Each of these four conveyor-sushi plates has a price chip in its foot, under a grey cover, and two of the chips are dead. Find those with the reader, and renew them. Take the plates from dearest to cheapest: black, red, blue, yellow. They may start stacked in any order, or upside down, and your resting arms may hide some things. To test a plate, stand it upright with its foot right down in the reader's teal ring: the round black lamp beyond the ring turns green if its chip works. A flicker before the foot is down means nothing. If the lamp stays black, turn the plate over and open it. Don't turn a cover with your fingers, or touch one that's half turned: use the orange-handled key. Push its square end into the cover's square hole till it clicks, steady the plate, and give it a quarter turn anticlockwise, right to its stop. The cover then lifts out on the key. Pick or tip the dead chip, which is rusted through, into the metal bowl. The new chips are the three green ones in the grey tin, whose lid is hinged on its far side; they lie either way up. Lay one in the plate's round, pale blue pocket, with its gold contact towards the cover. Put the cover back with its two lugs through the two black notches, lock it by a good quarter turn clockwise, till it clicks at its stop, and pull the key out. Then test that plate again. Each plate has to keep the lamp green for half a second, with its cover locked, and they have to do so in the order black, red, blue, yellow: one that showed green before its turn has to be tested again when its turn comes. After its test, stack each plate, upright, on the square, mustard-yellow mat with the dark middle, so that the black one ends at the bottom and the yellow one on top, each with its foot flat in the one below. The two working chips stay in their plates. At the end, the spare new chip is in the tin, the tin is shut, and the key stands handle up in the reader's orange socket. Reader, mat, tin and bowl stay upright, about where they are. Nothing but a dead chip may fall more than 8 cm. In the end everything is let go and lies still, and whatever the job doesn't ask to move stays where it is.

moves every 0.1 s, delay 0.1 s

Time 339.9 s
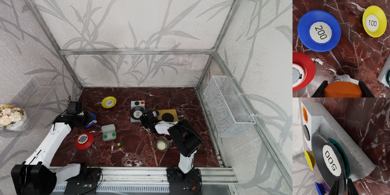C551 R487720371457567560537574444015 L402693351502587550574465558045

R499501503
hold
hold
hold
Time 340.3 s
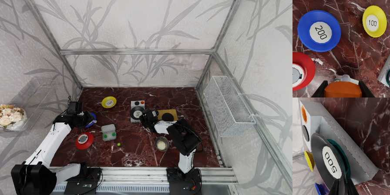C551 R486720372457566561537575445015 L402693351502587550574465558045

hold
R501501500500499500492
R500502499500499500492
R500502499500499500490
R499502499500499500495
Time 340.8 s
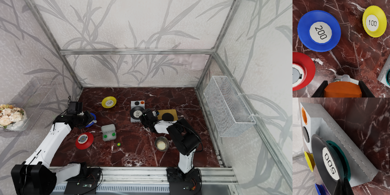C551 R487721372457567561537574444004 L402693351502587550574465558045

R499500499
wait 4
R497495501
R495491504
R495485505
R495480505
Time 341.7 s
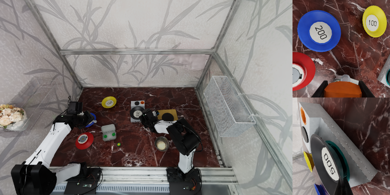C551 R487721372458568560538573443004 L402693351502587550574465558045

R496474504
R497468502
R498460501502499503497
R499454500503499503497
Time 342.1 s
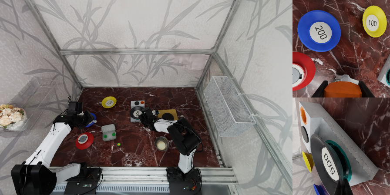C551 R486717372458569558539572443004 L402693351502587550574465558045

R499460500503500503497
R500472500503500502497
R501483499
R501487498
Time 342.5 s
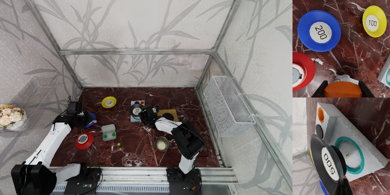C551 R486712372457568559538573443004 L402693351502587550574465558045

R500485499
R500485500
R499485501
R499488501
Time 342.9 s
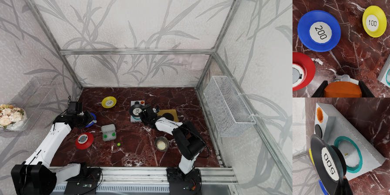C551 R487710372456567560538574444004 L402693351502587550574465558045

R499492501
R499496501
R499498501
hold
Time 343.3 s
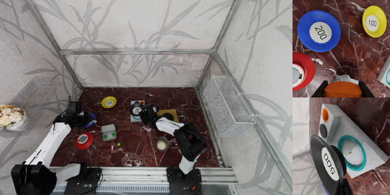C551 R486708372456567560537574445004 L402693351502587550574465558045

hold
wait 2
R501497498504493497497
R504494496508487493497
R506492493511481491497
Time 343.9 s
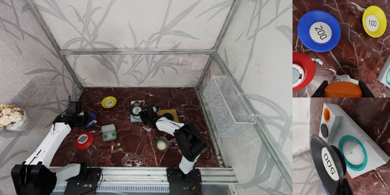C551 R486707372455566560541575449004 L402693351502587550574465558045

R509493490513479490497
R512499486512477489497
R512502483512476488497
R509503484515477488497
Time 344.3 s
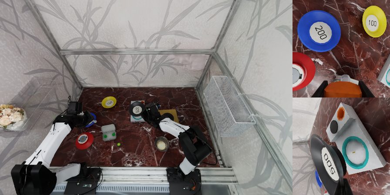C551 R490703371450563559557576468004 L402693351502587550574465558045

R507503485518479488497
R505504487520481488497
R504502491522482489497
R504499494524483490497
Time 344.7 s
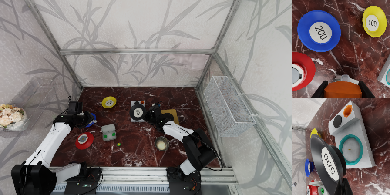C551 R492703366446560560571570495004 L402693351502587550574465558045

R504497495525484491497
R504496495526484491497
R504495495526484491497
R504494495527484491497
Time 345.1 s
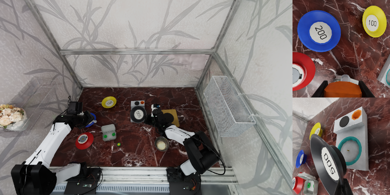C551 R494704364444553563577561517004 L402693351502587550574465558045

R504493494527484491497
R504493493527484491497 L511500500503507499490
R504493492527484492497 L523500500505513498490
R504493491527484492497 L534500500508520497490
